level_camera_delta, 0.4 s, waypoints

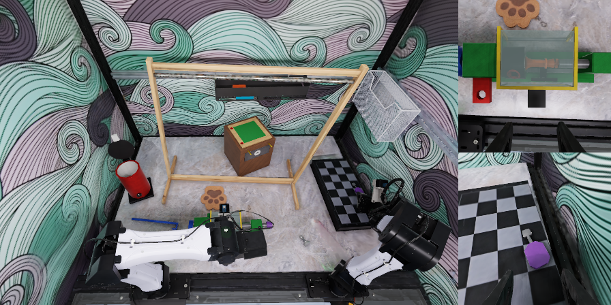R 578 811 452, 14 47 87, 99 0 -16, 47. L -12 720 234, -2 90 43, 100 0 5, 45. Camera 888, 0 76 65, 100 0 0

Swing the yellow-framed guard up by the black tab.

R500500500500500500501 L502546515499502499499
